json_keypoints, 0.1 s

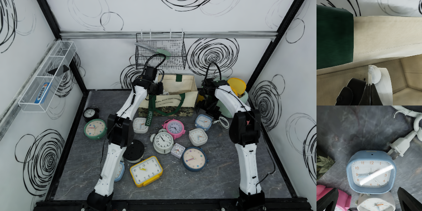R 459 -210 78, 0 4 -100, -56 -83 -4, 93. L 603 56 151, 58 -36 -73, -21 -93 30, 4. Camera -126 74 886, 64 -1 -77, -1 -100 0
{"right": {"points": [458.8, -215.6, 197.8, 491.0, -163.7, 80.1, 427.6, -256.8, 75.7]}, "left": {"points": [533.5, 99.7, 238.2, 600.5, 45.1, 154.1, 605.4, 67.2, 147.0]}}

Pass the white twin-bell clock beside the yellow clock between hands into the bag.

{"right": {"points": [458.6, -215.7, 197.8, 491.2, -163.3, 80.2, 427.3, -257.1, 75.6]}, "left": {"points": [529.8, 96.5, 233.8, 594.8, 52.9, 142.2, 601.0, 71.8, 139.9]}}
